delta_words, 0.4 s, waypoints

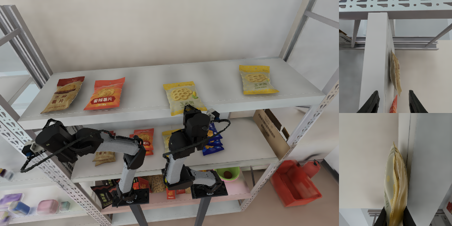R 61 505 563, -18 0 98, 0 100 0, 22. L -474 497 468, -64 4 77, -4 -100 2, 45. Camera 1068, -2 69 73, 100 3 0

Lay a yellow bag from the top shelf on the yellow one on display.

R right 0 tipaway 0 open 6 L right 0 tipaway 0 open 1
